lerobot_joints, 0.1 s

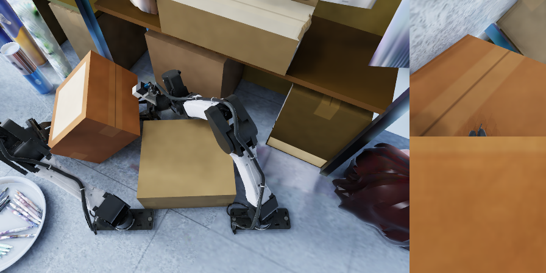R joints 36 128 87 12 -56 -25, 365 210 132, -10 96 -25, 99 11 1, 65. L joints 60 142 111 -92 71 -13, 336 496 96, 73 -62 -29, 62 42 66, 0. Camera -171 -35 890, 49 -1 -87, -1 -100 1
{"right_j1.pos": 35.8, "right_j2.pos": 128.3, "right_j3.pos": 87.1, "right_j4.pos": 12.4, "right_j5.pos": -56.4, "right_j6.pos": -24.8, "right_grip.pos": 70, "left_j1.pos": 60.1, "left_j2.pos": 142.1, "left_j3.pos": 110.9, "left_j4.pos": -91.6, "left_j5.pos": 70.7, "left_j6.pos": -12.7, "left_grip.pos": 0}

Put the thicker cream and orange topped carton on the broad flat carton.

{"right_j1.pos": 35.5, "right_j2.pos": 128.2, "right_j3.pos": 86.8, "right_j4.pos": 13.2, "right_j5.pos": -57.5, "right_j6.pos": -24.6, "right_grip.pos": 70, "left_j1.pos": 60.1, "left_j2.pos": 141.4, "left_j3.pos": 110.7, "left_j4.pos": -91.0, "left_j5.pos": 71.0, "left_j6.pos": -13.2, "left_grip.pos": 0}
